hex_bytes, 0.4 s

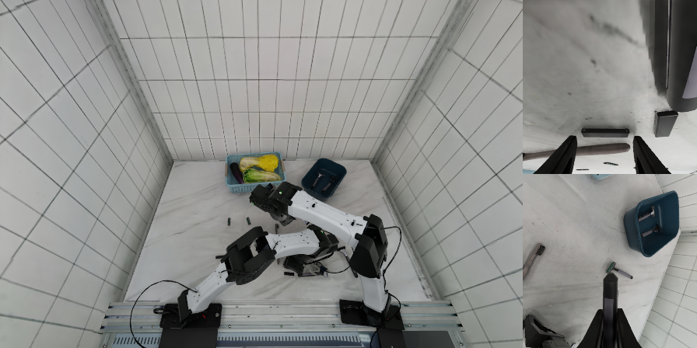R 117 701 431, 37 77 52, 68 -60 41, 12. L 100 875 301, -32 94 14, -39 0 -92, 48. Camera 892, -1 76 65, 100 1 0

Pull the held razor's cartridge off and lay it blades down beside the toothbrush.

7518107E59127E66D6FFF79D94A6748538607F3536
